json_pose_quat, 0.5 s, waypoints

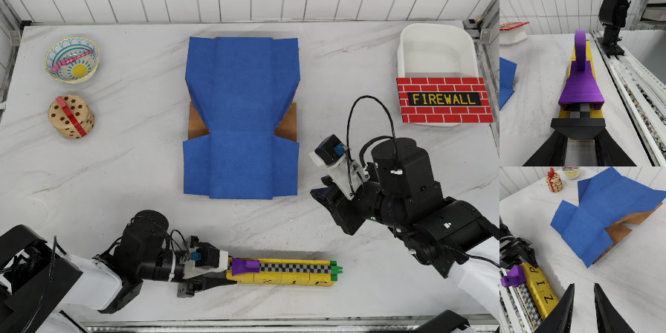R 252 -118 163, 46 56 -69, 74 -67 -6, 29. L 140 42 29, -3 -92 -38, -100 4 -1, 35. Camera -7 6 846, 40 0 -91, -1 -100 0
{"right": {"position": [0.252, -0.118, 0.163], "rotation": [0.183, -0.846, -0.361, -0.348], "gripper": 0.029}, "left": {"position": [0.140, 0.042, 0.029], "rotation": [0.398, 0.575, -0.601, 0.387], "gripper": 0.035}}

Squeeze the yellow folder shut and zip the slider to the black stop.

{"right": {"position": [0.259, -0.124, 0.171], "rotation": [0.184, -0.845, -0.352, -0.359], "gripper": 0.030}, "left": {"position": [0.140, 0.045, 0.029], "rotation": [0.395, 0.577, -0.600, 0.387], "gripper": 0.000}}
